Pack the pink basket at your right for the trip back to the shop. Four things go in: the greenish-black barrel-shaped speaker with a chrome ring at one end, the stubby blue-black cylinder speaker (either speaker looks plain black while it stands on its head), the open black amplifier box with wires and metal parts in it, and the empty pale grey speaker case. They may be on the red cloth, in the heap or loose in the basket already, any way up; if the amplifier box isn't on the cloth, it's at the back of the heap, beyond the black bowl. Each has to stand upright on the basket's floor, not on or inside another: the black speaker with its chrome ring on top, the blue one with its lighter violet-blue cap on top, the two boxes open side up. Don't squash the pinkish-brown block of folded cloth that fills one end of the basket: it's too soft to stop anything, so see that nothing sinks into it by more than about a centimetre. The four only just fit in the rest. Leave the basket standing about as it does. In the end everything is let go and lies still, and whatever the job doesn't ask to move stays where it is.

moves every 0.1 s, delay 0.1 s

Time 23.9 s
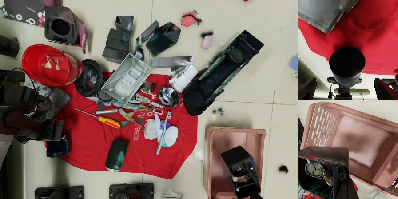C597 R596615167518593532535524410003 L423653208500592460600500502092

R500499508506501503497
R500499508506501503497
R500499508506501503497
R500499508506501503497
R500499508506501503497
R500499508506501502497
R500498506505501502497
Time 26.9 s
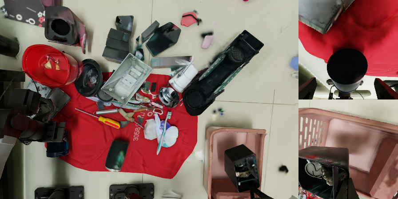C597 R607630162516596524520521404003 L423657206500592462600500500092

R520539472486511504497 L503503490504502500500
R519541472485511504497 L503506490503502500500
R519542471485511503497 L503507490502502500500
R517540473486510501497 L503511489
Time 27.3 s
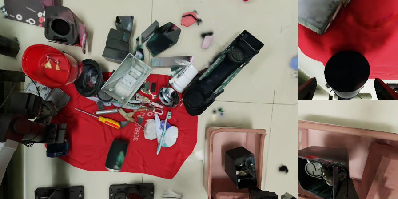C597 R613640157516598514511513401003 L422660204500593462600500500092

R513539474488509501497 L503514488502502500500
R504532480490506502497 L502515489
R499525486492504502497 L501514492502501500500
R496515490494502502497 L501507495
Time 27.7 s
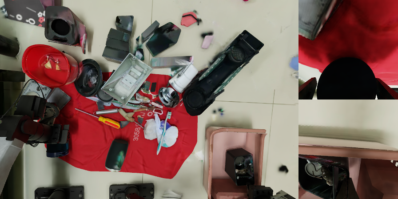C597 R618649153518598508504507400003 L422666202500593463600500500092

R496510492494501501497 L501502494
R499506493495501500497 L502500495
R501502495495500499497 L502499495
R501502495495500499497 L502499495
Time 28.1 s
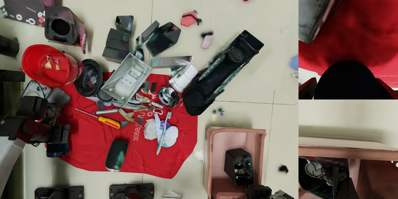C597 R617649153519598508504507400003 L422667202500593463600500500092

R501503495495501499497 L502499495
R501503495495501499497 L502499495
R501503494495501499497 L501499496
R501503494495500499497 L502499496
R501503495495500500497 L501498497
R501503495495500500497 L502497498
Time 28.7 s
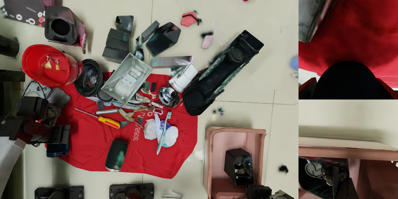C597 R618649153519598508504507400003 L422667201500593463600500500092

R501502495495500499497 L502497498
R501502495495500499497 L502497498
R501503495495500499497 L502497498
R501503495495500499497 L502497498
R501503495495500500497 L502497499
R501503495495500500497 L501498499
R501502495495500499497
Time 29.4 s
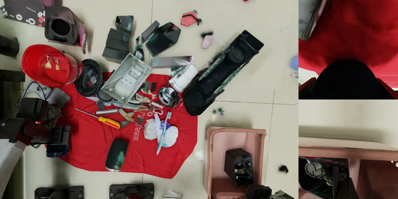C597 R618649153519598508504507400003 L423666201500593464600500500092

R501502495495500499497
R501503495495500499497
R501503495495500499497
R501503495495500500497
R501503495495500500497
R501503495495500499497
R501502495495500499497
R501503495495500500497
R501503495495500500497
R501502495495500499497
R501503495495500499497
R501503495495500500497
R501503495495500500497
R501502495495500499514 L500499500500500500463
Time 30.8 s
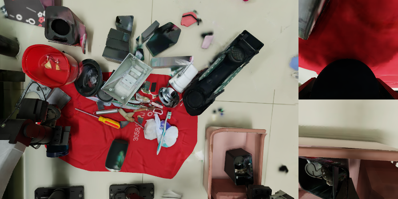C597 R618649153519598508504507400003 L423666201500593464600500500092

R501501495495500499511 L500499500500500500463
R500502494495500500507 L500499500500500500481
R498503494494500501500 L500500500500500500482
R497487494495500499500 L500500500500500500482
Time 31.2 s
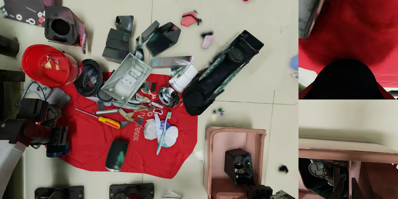C597 R618649153520598509504508400014 L423666201500593464600500500074

R500500500500500500500
R500500500
R499502499
R497502495497500501500
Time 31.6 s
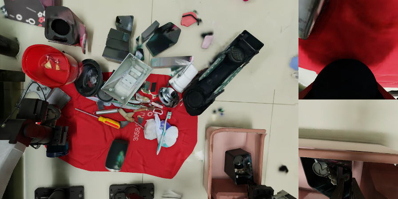C597 R619648155520597512504511401014 L423666201500593464600500500074

R497503494496500501500
R498503495496500501500
R497503495496500501500
R497486493496500499500 L500486501502500500490
R496470492496500498500 L500471503503500500490
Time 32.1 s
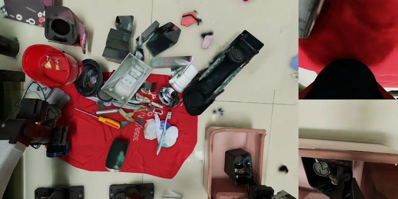C597 R619648155520597512504511401014 L423666201500593464600500500074

R485459501498501500500 L511457506504493499490
R477456509500501501500 L521448511505486498490
R453470520502503509500 L539454517506473497490
R437479529504504514500 L553461517505462495490
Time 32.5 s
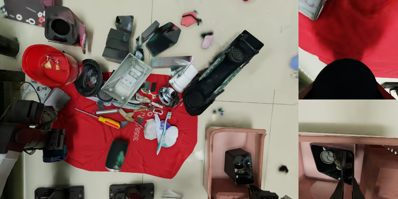C597 R611639155514598514501514401014 L427653202502594466600500507074

R423486539505504518524 L563470516504454493490
R418491542505505521524 L568473515502450491490
R418492541505506521538 L568474515501449490490
R418492539505506521527 L568472517500449489490
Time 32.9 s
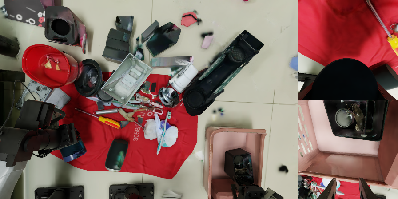C597 R586635169493597522493522403051 L446648206518595475589496546074

R417491538505507521537 L564471515498451488490
R416490538505507522525 L561470513497453488490
R416490538504506522515 L555470511495458488490
R415491537503506523500 L550470510495462489490
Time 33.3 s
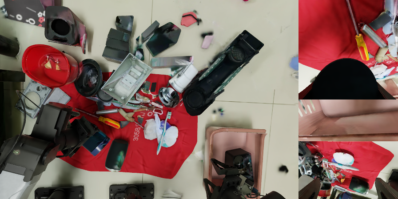C597 R560631182473591530483526405089 L464644210532594486562490578074

R414491536502506524500 L542472510495468489490
R414490535502505525500 L537473509495472490490
R416489532500504526500 L529480508494477492490
R418488530498503527500 L524487507494481494490
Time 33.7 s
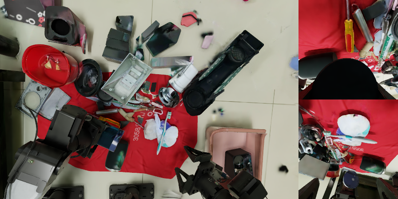C597 R533628195452580536474526407091 L474641212538592492539492592074

R425489525496501526500 L517489507495487494490
R432490521494500525500 L513490507497492495490
R442495516491498523500 L511490507499495495490
R449501512489497521500 L510490507499497495490
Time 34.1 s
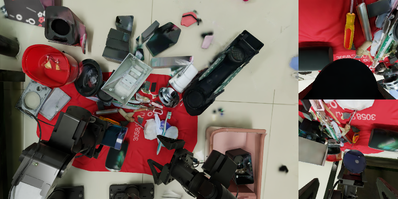C597 R511624204433566533470517406091 L475641212539592493530495595074

R462507507490497514500 L510491506500498495490
R473512504492498509500 L510491506500499495490
R485512500493499504500 L510491506500499495490
R491510496494499502500 L510491506500499495490
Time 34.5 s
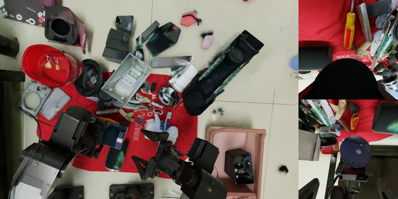C597 R502623208425558530470510405091 L475640212539592493529495596074

R494510494494498501500 L510491506500499495490
R495511494495498500500 L510491506500499495490
R495511494495497499500 L510491506500499495490
R495511493495497499500 L509493505500499495490
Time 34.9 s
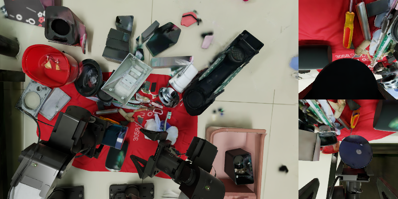C597 R501623208424558530469509405091 L476639213541591494528493596074

R495510493495497499500 L506498503499500497490
R495510493495497499500 L503501501
R495510493495497499500 L502502501
R495511493496497499500 L502502501
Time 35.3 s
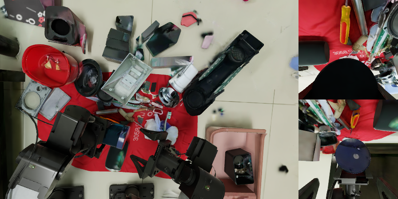C597 R501623208424558530468508405091 L477638213543590495528492596074

R495511494496497499500 L501502501
R497509494496497499500 L501502501
R498507495497497498500 L501502501
R498508496497497498500 L501502501
